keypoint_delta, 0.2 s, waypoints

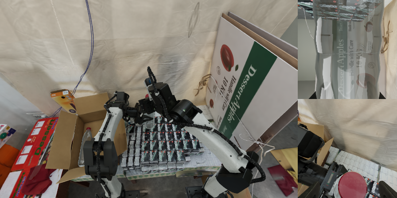R -12 463 411, -39 52 76, 89 -1 46, 83. L -7 602 416, 93 36 11, -13 2 99, 55. Camera 916, -2 75 66, 100 2 0

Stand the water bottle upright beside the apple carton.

R500500504535498517460500480 L500500499505499461495501541
